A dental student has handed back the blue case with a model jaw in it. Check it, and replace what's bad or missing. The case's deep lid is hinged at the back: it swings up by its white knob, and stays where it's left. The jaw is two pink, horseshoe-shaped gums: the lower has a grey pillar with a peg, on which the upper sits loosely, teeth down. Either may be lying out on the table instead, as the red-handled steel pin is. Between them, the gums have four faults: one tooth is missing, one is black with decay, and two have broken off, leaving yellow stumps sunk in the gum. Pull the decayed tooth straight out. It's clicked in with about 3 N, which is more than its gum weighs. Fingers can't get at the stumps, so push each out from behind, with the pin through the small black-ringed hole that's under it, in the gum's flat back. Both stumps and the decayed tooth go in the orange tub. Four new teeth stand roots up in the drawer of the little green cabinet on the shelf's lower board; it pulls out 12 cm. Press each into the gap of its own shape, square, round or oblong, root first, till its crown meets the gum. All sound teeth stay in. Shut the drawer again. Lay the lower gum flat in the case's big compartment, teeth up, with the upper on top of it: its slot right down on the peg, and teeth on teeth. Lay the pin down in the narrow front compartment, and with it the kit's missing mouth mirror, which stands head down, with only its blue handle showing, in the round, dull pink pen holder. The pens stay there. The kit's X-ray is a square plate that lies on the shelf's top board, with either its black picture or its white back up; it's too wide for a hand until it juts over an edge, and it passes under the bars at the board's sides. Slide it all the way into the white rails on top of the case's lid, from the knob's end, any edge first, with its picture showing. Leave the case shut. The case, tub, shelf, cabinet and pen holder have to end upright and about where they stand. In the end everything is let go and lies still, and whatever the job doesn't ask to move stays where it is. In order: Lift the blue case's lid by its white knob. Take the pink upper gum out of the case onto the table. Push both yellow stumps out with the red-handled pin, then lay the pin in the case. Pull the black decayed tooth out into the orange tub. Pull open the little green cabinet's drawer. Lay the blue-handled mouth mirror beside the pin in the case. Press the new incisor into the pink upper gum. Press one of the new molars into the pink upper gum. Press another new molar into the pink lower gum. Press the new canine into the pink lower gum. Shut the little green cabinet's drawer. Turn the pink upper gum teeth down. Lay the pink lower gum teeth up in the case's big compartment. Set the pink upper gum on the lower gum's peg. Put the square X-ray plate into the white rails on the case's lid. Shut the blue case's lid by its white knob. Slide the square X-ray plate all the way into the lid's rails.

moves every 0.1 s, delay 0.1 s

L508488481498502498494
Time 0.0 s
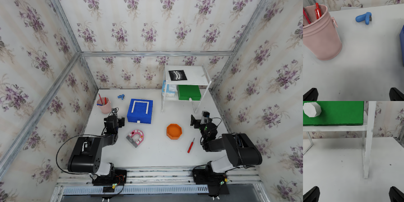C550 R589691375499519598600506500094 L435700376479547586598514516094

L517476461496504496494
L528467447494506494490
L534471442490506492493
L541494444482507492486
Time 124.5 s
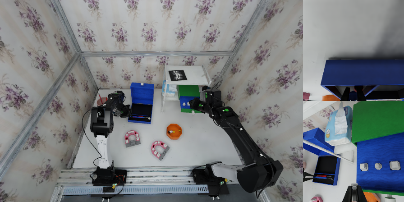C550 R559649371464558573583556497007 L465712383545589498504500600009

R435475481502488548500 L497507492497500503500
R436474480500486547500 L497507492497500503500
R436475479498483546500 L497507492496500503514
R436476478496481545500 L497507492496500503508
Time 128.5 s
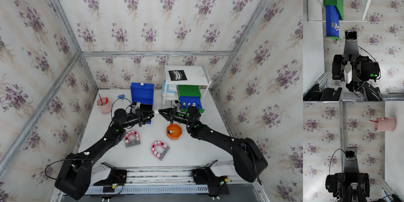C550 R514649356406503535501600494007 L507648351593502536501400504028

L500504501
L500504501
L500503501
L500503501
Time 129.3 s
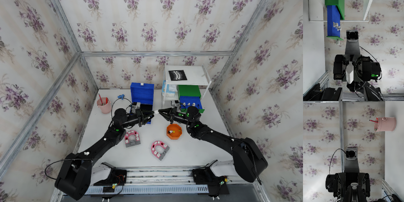C550 R514649356406503535501600494007 L507649351593503536502400504028

hold
L504502504
L507503506
L509503508501500500500
L509500507
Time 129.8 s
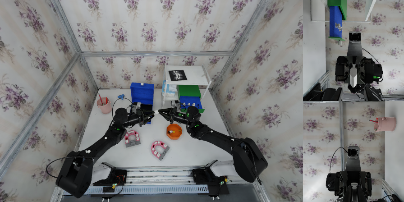C550 R514649356406503535501600494007 L508651353593505536503400507028

L508496505504500499500
L509494504504500498500
L509493503504500498500
L509493503504500499500
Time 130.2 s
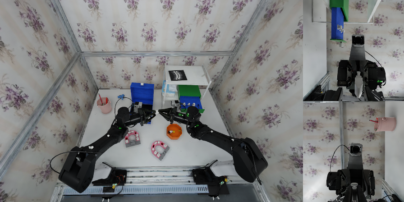C550 R514649356406503535501600494007 L511652355593505536503400506028

L506493502503500499500
L503494501503500499500
L502496500
L502497499
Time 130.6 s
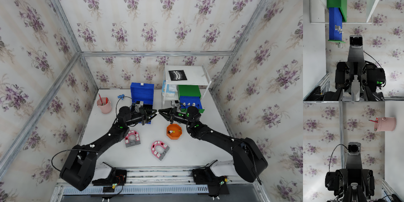C550 R514649356406503535501600494007 L512651355593504536503400505028

L502497499
L502497499
L501497500
L501498500
L501499500501500499495
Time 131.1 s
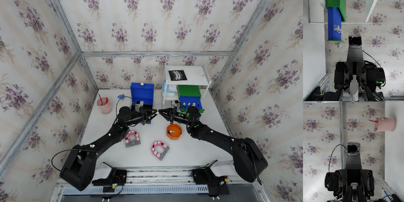C550 R514649356406503535501600494007 L512650355593503536502400504027

L500500500501500499495
L500500500500500500491
L500501500499500500491
L500502500499500500491
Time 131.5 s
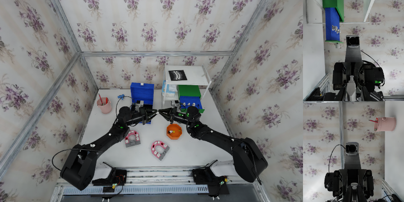C550 R514649356406503535501600494007 L512650355593502536501400502017

L499502500499500500492
L499502499499500500494
L499502499499500500495
L500502499499500500495
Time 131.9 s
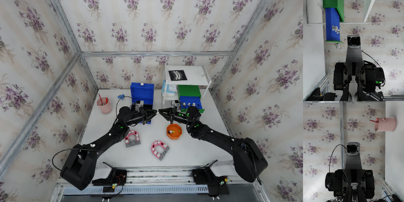C550 R514648356406502535501600495007 L512650356593502536501400503010

L500502499499500500495
L499502499500500500506
L499502499
L500501499
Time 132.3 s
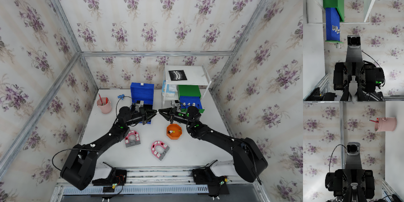C550 R514648356406502535501600495007 L512650355593502536501400503010

hold
hold
R500501500500500500524
R500501500500500500524
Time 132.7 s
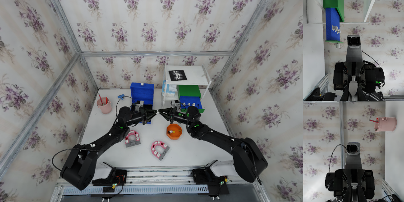C550 R514648356406503535501600495016 L512650355593502536501400503010

R500501500500500500515
hold
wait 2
R515500496500501499500
R529499492501502498500
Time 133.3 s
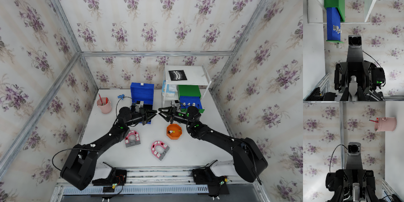C550 R515649355407503535501600494030 L512651355593502536501400503010

R542492497504509491500 L490504493499500502500
R547482505508515485500 L480508486499500503500
R547483513510520476500 L469527469496499510500
R547488520510523470500 L464544457493499516500
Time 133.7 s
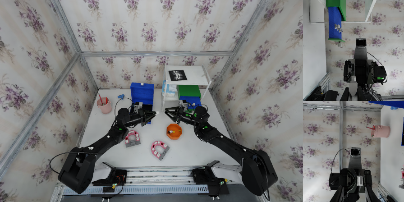C550 R527643355412508546510600501030 L507652352593505537504400503010

R550499524508524464500 L466559448490500525500
R553509523505523461500 L468569447487502531500
R555516522503521457500 L473575451485504538500
R556518519502519455500 L475581454484505542500
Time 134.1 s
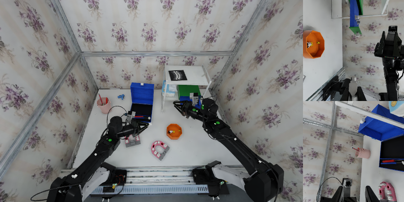C550 R540639363430528566541591505030 L498664336589527537527404505010

R556521518500516454500 L481575459485508545500
R557525518498514452500 L486561462489511546500
R558529517495511451495 L491547472493513546500
R558529516493508451495 L493540479495515545500
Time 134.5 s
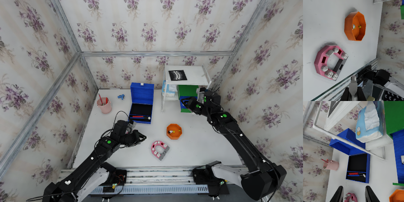C550 R554644370457551574576565499029 L497682324573564523564424509010

R556529513492505452500 L496535487496516545500
R554528511490503454500 L499528492497517544500
R550528508489501458500 L503520498499519542500
R547526508489500462500 L505514502499521540500
